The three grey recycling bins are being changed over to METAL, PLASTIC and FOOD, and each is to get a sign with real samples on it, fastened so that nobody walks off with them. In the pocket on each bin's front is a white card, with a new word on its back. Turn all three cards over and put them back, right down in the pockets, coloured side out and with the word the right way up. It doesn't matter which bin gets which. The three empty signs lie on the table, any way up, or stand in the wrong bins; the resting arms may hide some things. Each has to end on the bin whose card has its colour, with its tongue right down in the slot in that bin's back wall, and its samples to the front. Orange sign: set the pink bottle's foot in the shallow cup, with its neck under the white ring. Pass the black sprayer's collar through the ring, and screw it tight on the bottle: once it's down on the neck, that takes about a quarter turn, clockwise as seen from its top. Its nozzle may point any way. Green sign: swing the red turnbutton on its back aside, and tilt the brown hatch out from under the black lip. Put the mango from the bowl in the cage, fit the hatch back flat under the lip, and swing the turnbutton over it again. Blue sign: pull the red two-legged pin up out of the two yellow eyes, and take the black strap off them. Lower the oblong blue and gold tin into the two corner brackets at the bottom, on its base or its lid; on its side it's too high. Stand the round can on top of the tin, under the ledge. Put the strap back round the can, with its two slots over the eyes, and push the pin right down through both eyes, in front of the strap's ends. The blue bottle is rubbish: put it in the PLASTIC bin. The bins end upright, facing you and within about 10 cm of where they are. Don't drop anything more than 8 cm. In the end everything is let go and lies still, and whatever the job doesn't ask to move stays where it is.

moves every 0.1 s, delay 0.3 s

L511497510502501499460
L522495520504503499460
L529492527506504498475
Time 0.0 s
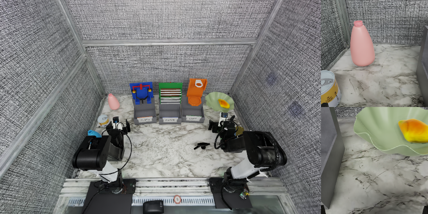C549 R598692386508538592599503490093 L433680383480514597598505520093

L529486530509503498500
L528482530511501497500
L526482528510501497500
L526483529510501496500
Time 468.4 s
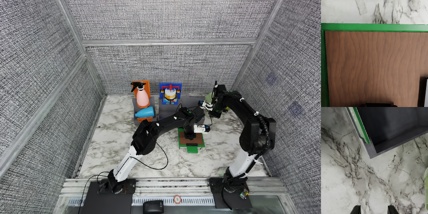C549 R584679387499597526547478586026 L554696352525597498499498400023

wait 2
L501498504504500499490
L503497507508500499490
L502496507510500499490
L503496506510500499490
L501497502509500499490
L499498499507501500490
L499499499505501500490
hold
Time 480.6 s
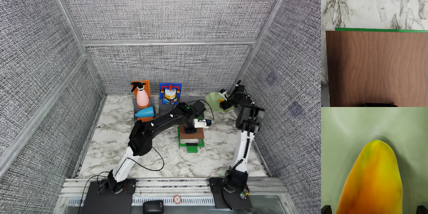C549 R631705437496585552589479541081 L553684357528596510502510401024

R500499500500501500460
R500499500500500500460
R499499500500500500460
R499499500500500500460
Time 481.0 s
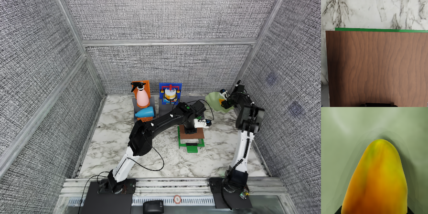C549 R631705437497585552589478540050 L553684357528596510502510401024

R499499500500500500460
hold
hold
hold
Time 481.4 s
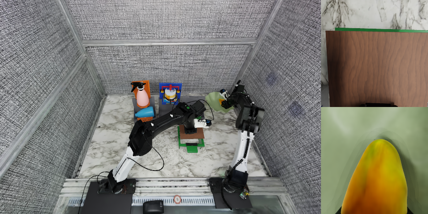C549 R631705437497585552589478540050 L553684357528595510502510400024

hold
R500492500 L487495504499500499490
R500486500 L474489507497500499490
R500479499 L461483510495500499490
R499477498 L451478508495500497490
R499476495 L449476501496501495490
R499476495 L452480493496502494490
R497475493 L458486492496503493490
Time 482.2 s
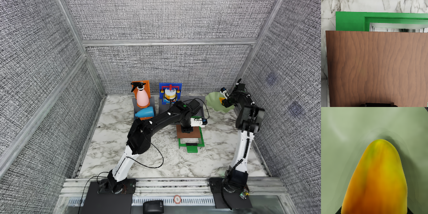C549 R631700438498584553589477540050 L542684361527596505504504400024

R496475491498499501490 L460493492496503492490
R494475489497498501490 L458498492496502492490
R486470482497495501490 L459502491496502492490
R477465475498491501490 L463503490497502492490
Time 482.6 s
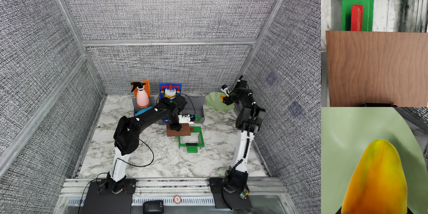C549 R631695438497585553589478540050 L529683360530595500504499400024

R470462469498489501490 L466505489498503491490
R466459466499487501490 L468511486498503491490
R465459467500486502490 L470515484499502491490
R465464466499485503490 L472518483499502491490
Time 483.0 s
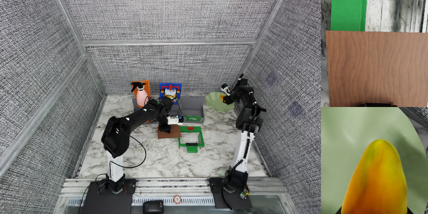C549 R627690433495587549588480544050 L515687358534594495505493400024

R463472464498485503490 L484509488500502492490
R462478462497484503490 L494499494502502493490
R461481461497484503490 L502491498503502494490
R460483461497484504490 L502491496502502495490
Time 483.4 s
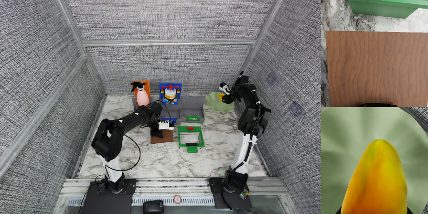C549 R617679424489587548582481555050 L505695354538592491505488401024

R460485460498484504490 L499492493500501497490
R460487459498483504490 L498493492
R459489458498483504490 L498494493
R459489459498483504490 L498497495
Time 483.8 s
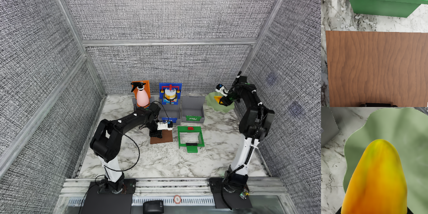C549 R607676414481588543574484565050 L506694355542591493503491400024

R459491458498483504490 L498500497
R470492469498487504490 L498502498
R471492468498488504490 L499502498
R470493466498487504490 L499502499
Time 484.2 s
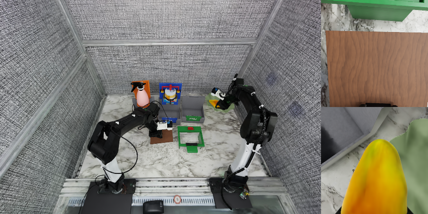C549 R597674405475589538565486575050 L506692354543590494503492400024

R463494458497485504490
R470492466498488504490
R470492466498488504490
R470494464497487504490
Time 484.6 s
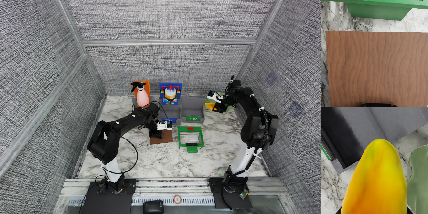C549 R589674397470589534557489581050 L506692354543590493503491400024

R464496457496485505490
R471495465497488505490
R471494464497488505490
R470495462497488505490
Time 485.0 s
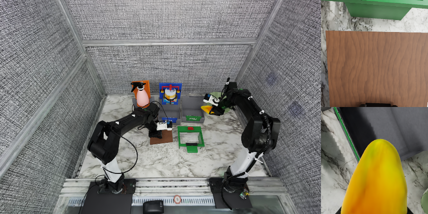C549 R579673389465589528547491588050 L506692354543590493503491400024

R465497456496486505490
R461500454495484505490
R463503455495485505490
R466506456495486505490
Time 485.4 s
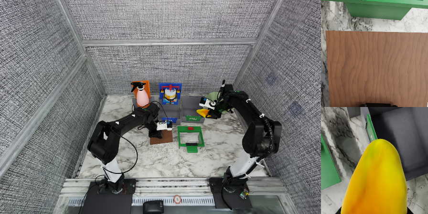C549 R571672380461589523537493593050 L506692354543590493503491400024

R467511456495486505490
R468513459497486505490
R470513463498487505490
R478508473499491505490
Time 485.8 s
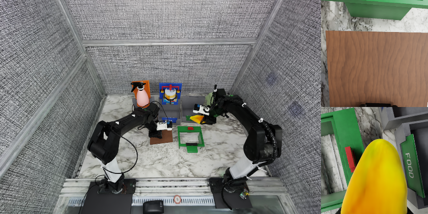C549 R561675369457589513524497597050 L506692354543590493503491400024

R482506478499492505490
R484505481499493505490
R484506479499493504490
R485506479498494504490
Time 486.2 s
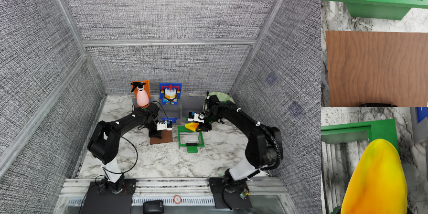C549 R555679363455589508516499599050 L506692354543590493503491400024

R488503481499495504490
R491502484499496504490
R492501484498497504490
R492501484498497504490
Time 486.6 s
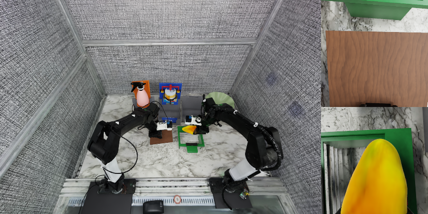C549 R551683359455589505510499600050 L506692354543590493503491400024

R492501484497497504490
R492501483497497504490
R494500485497498504490
R496500486497498504490
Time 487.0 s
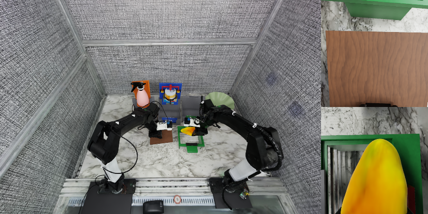C549 R549684358454589504507499600050 L506692354543590493503491400024

R498498488498499504490
R498497488498499504490
R498497488497499504490
R498497488497499504490
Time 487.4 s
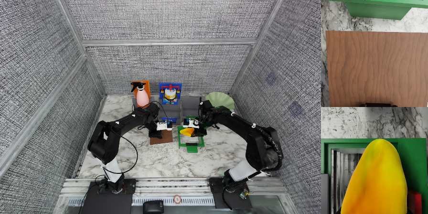C549 R548685357454589504506499600050 L506693354543590493503491400024

R499498490497499503490
R500499492
R501500495
R501501496
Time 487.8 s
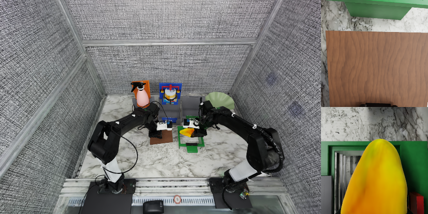C549 R547684355451587503506500600050 L506693354543590493503491400024

R501501498
hold
hold
hold
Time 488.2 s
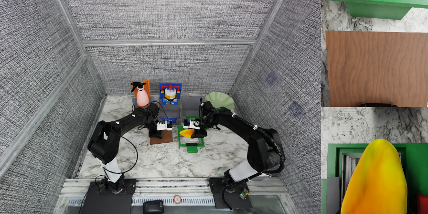C549 R547684354450587501505502600050 L506693354543590493503491400024

hold
R505507502
R510514503
R511520504501501500490
R509521505
R504520507
R500520507503499501490
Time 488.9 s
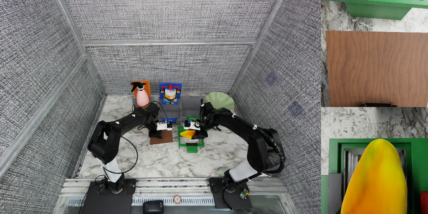C549 R550688353451587500507504600050 L506692354543590493503491400024

R499521508
R499523507
R499517507
R499511507
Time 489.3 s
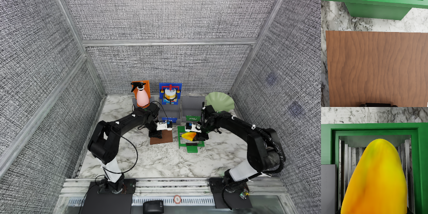C549 R551693353451587501506503600050 L506692354543590493503491400024

R499505507501500501514
R499505505500500501508
R500506504500500500507
R500506504
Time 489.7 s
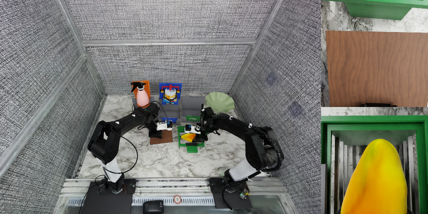C549 R550695353451587502506501600050 L506692354543590493503491400024

R500505503
R501503502
hold
hold
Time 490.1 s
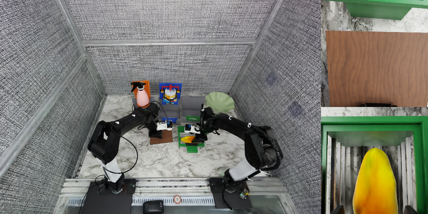C549 R550696354450587502506502600058 L506692354543590493503491400024

hold
R500491499
R500480499
R500471499
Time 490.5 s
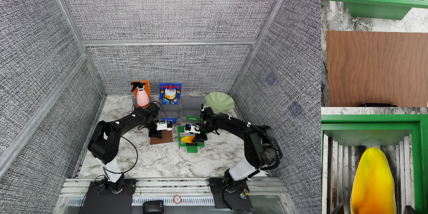C549 R550696355450587502506502600058 L506692354543590493503491400024

R500462501
R500459499
R501458497
R502470495
R502481495
